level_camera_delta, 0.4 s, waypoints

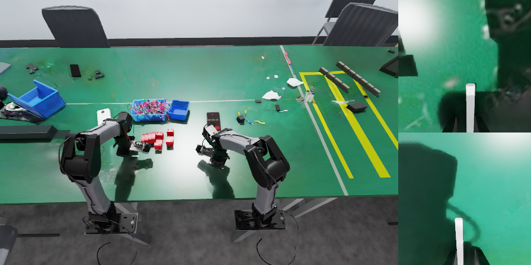R 96 976 422, 3 100 0, 44 -1 90, 19. L -337 976 475, -1 100 -3, -4 -3 -100, 19. Camera 989, 0 85 52, 100 0 0

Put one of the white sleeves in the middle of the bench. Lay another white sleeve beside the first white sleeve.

R501504494497500500491 L499503497499500500491
